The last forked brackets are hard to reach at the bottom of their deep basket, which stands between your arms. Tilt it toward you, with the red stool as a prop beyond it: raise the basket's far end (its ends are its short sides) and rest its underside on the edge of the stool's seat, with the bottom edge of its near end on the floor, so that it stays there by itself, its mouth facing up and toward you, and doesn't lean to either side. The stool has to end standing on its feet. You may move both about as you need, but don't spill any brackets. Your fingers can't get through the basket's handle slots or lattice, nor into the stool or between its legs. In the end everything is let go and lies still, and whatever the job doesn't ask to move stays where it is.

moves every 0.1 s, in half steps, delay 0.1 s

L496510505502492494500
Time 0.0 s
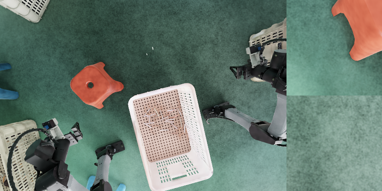C595 R630672277485590541593499536094 L420668204482587545594502534093

L495518511502482486500
L489542524506460471500
L483558537510442457500
L480576548514424444500
L473580557518410437500
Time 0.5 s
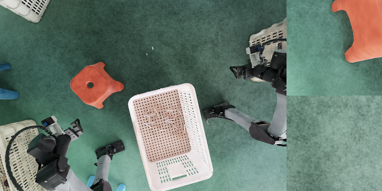C595 R630672277485590541593499536094 L419677207487590541583487554093

L474580561522402431500
L477578566522398429500
L480578569522396429500
L481578572522394429500
L484576570522396429500
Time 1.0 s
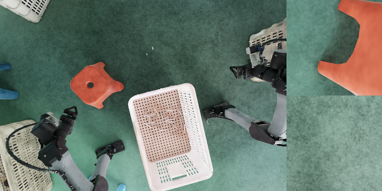C595 R630672277485590541593499536094 L415696216499591542527459587093

L484574570522398431500
L487564565522406438500
L491554562520414443500
L494536550517434455500
L496520543514450467500
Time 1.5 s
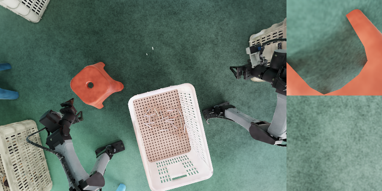C595 R630672277485590541593499536094 L414711225504586550462455581093

L496508528510468478500
L499502516506482485500
L504502509503492490500
L507504506502496492500
L507506504500498494500
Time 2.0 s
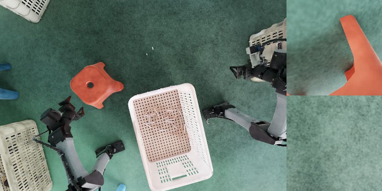C595 R630672277485590541593499536094 L412712228503583555449454573093

L508508502500498494500
L506506500
L504506499
L502502499
hold
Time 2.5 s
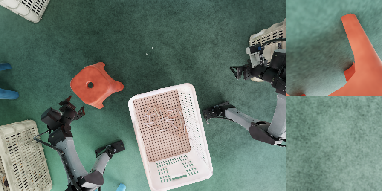C595 R630672277485590541593499536094 L413712229505583555447455572093

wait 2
L507502504
L514502510
L532500526
L543500539
L554500559499502504500
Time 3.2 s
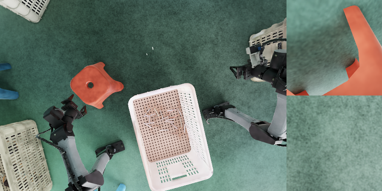C595 R630672277485590541593499536094 L419713232508583555449456574093

L554498574499502504500
L500500500500500500500
L500500500
L495498482
L496490491
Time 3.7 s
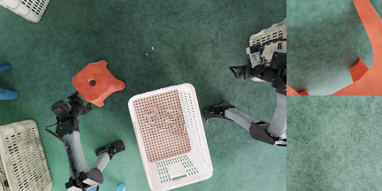C595 R630672277485590541593499536094 L423716235509585552448459575093

L496482499
L496482499
L494482498
L494482498
L499480502
L505480506
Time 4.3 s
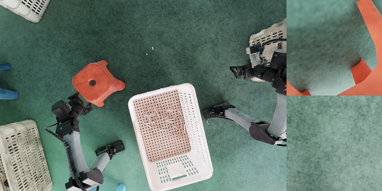C595 R630672277485590541593499536094 L423715235509584553449458575093

L516478515501502502500
L528478527501504504500
L540474543503506505500
L547474555505508506500
L562480568505510504500
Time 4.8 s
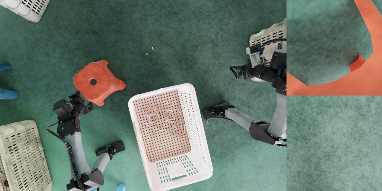C595 R630672277485590541593499536094 L428711238508584554452455576093

L572492577503512503500
L578500583502510501500
L583502586502510501500
L588504586502510499500
L590504586502508499500
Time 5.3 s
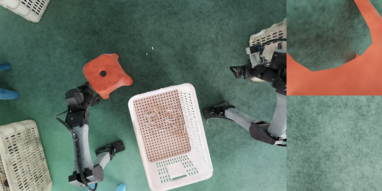C595 R630672277485590541593499536094 L442710252511583554460454579093

L592504585501508498500
L592504585502508499500
L595506582501508498500
L599510576499508498500
L600512572499510498500
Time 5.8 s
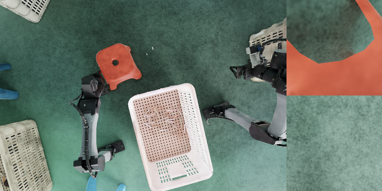C595 R630672277485590541593499536094 L458709267513583555465452581093

L597512568499508498500
L590516557496508499500
L582518549494508498500
L567518534494506498500
L554518524494504498500
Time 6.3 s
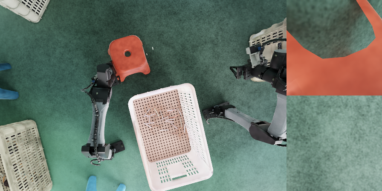C595 R630672277485590541593499536094 L473709278516582555469452582093

L536520512494504498500
L529522508
L527522506
L526522505
L526522505
L527522506
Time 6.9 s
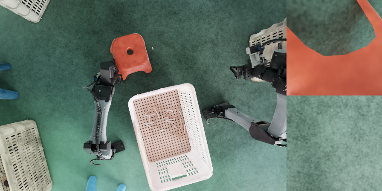C595 R630672277485590541593499536094 L474708279516582554469452582093

L526522503
L523520500
L518516497
L514512496
L512510495
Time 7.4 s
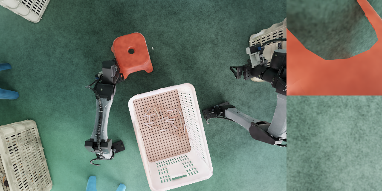C595 R630672277485590541593499536094 L476710280516583554469452582093

L510508495
L510508495
L510508495
L510508495
R491498495500500500466 L501498488498504499467
R481496488500500500466 L493486481498504499467
R457492475502502501481 L477456464500510508482
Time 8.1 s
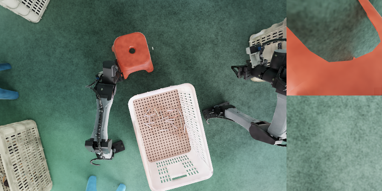C595 R630672277485590541593499536060 L477710280518583553470453583062

R438488461504502501500 L456422450503514520500
R422484446509508505500 L454382422506530537500
R418482439515514506500 L449342408514542554500
R416484436519520507500 L458316399523554573500
R419482443523524509500 L464310394527562587500
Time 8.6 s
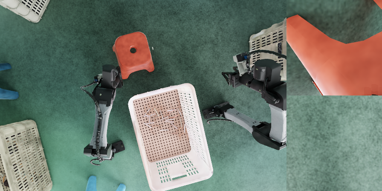C595 R611670266481588543591499542060 L479698268518586548500451587061

R421484450524528511500 L476334383526566599500
R423484455526532512500 L477356377524568605500
R425486456527534514500 L481382372523566607500
R425486458527534514500 L483394370525564607500
R426492462526534512500 L485418373526556603500
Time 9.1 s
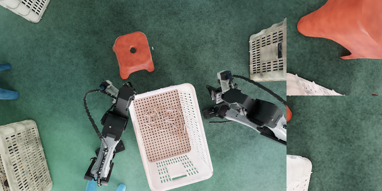C595 R591669251478581554592500538060 L491675244504584555569458559061

R428492462526532512500 L485434379529550596500
R440484468526530512500 L476452402528538583500
R453478474523526513500 L469460420529528573500
R473476486520524510500 L458460452528512554500
R487480494516518509500 L450462473528502541500
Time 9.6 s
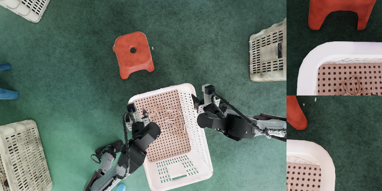C595 R575670241480575563596501529060 L503673220494578562598493519061

R499482502513514504500 L441458495526490526500
R509484507512510501500 L438456505524486517500
R508484509510508501500 L438452511524482511500
R507486506509504498500 L441454510523482507500
R507488506509504498500 L443456509521482506500
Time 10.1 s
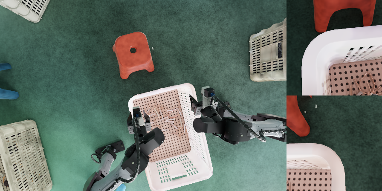C595 R574669241481573566597503524060 L502673219489576565599501516061

R507488506509502498500 L443456509521484506500
R505490506507502498500 L452458509520486504500
R503494503 L462470510515488504500
R501496502 L474484511509490505500
L489498509505494506500
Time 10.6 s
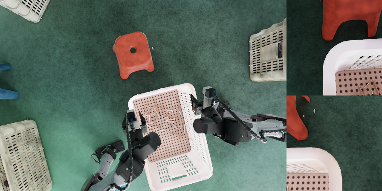C595 R575668242482570569597501523060 L496667219485570570598500521061

L498502508
L503504505
L505506504
L505506504
L506506502
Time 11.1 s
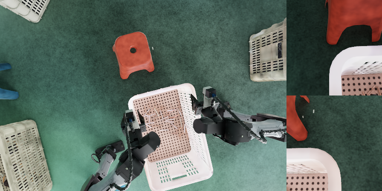C595 R575668242483570569597501523060 L495667220483569571598501522061

L504504501
hold
hold
hold
R498516499 L502516501499500498500
R498530501496500499500 L501530502495500496500
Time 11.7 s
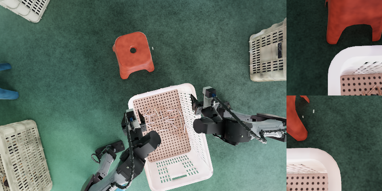C595 R575668242483570569597501523060 L495668220483569570598502522061

R499550502494498498500 L499552504493500496500
R499562502492498500500 L499558504492500491500
R499560502491498502500 L503556503493500490500
R498550501492498506500 L506542502496500486500
R496532499491496508500 L508520502500502485500
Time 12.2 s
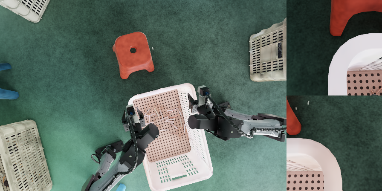C595 R575679242486572568597497523060 L494681222480573565597506524061

R497520497494496507500 L506510500500502485500
R499508498494498507485 L507498498501502488484
R501506496496498505485 L505492497501502490484
R505506497497498503471 L504492495502502492471
R505506497497498503479 L502492494502502492479
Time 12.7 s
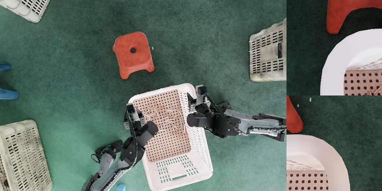C595 R574682243484573566597499524037 L495683222482574565597503524037

R507504498497498503464 L500494492500502492464
R507504496497498503474 L500492492500502492474
R501504496496498505489 L502490494502502492489
R501504496495498503488 L502492494501502498489
R501504496495500503488 L502492494501502498489
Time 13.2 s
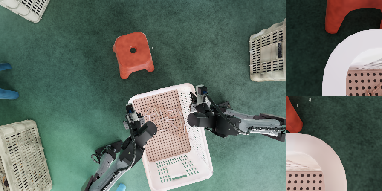C595 R574682243484573567597499524013 L495684222484574565597500524012

R501502496 L500492494
R501504496 L499494496
R501502496 L499494496
R501502496 L499494496
L497494495
L497494497
L497494497
L497494497
R499490498499500502490 L497484497502500499490
R496480499503500503490 L495474496506500500490
R491454502509498505490 L493448496512498501490
R486428504517498507490 L488422497520496504490
R483400510524498509490 L485394502527496506490
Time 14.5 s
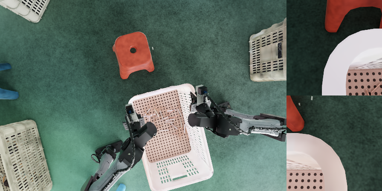C595 R574681242483574565597500526013 L495682221483574565597501524012

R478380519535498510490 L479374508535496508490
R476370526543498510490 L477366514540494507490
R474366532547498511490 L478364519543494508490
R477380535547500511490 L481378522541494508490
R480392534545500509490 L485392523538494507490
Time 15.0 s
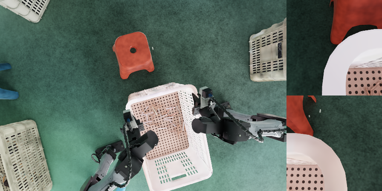C595 R571663243475566571596505528000 L491663220481563575597499526000

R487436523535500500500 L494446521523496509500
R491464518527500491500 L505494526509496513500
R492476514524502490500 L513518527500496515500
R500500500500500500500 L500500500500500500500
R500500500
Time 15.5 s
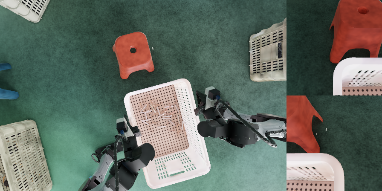C595 R570658244473561575595507529000 L488653219481556581596495526000

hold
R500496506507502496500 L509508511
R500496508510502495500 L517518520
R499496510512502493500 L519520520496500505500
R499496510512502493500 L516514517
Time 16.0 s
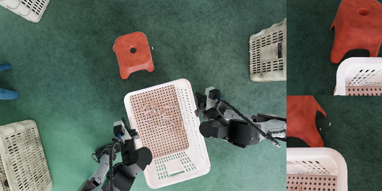C595 R570658243470563571595511530000 L488652218481556581596495526000

R499496510512504495500 L510504509
R499498510510502495500 L503498505
R498500508506502495500 L501496502
R495502503
R496502501
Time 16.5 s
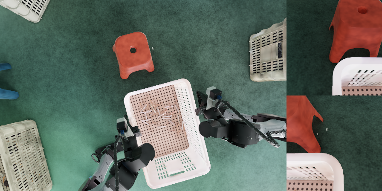C595 R570658244473560575596507529000 L489653219481556581596495526000

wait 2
R501496498
R501496498
R499512502496500499540 L498520506496500501540
R498528506494500498540 L499540510489500501540
R497558510489500495540 L503576520481500501540
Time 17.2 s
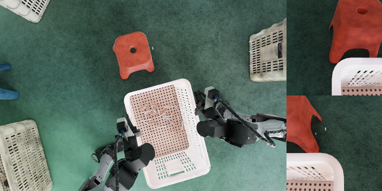C595 R570659245474561575596505528039 L489654220482556581597495525039

R495584511484500491521 L503602526475502499521
R493586509479500494515 L506614529471502498514
R490580505478498498505 L511614528470504496500
R489568503479498502500 L514598525474504495500
R487564501481498501500 L511586520479504494500
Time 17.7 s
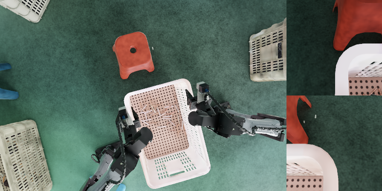C595 R570675248483569570597498526059 L488674224480568570596501527059

R488544497484498504500 L508562515483504495500
R489530495488496505500 L505544510487502494500
R491522495491496504485 L505528506493502496486
R493516494493498504485 L504522501495502496486
R495512494493498502471 L502520501494502498471
